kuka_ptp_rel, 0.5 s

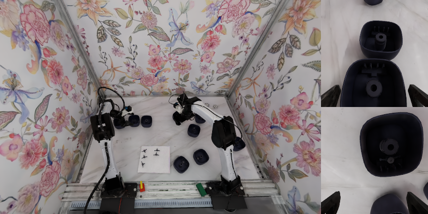R joints 26 128 111 -63 0 -7, 425 -95 83, 15 8 -98, 54 -84 1, 95. L joints 14 144 118 -78 53 105, 459 280 63, 6 -81 -58, -100 -9 2, 96. Camera -126 75 910, 64 -1 -77, -2 -100 0

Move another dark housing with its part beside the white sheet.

R: PTP_REL {A1 -3.39, A2 3.25, A3 4.88, A4 -1.24, A5 -1.50, A6 -3.34}
R: GRIP(96.3)
L: PTP_REL {A1 -3.39, A2 -19.31, A3 -24.92, A4 19.84, A5 4.59, A6 -15.22}
L: GRIP(96.5)
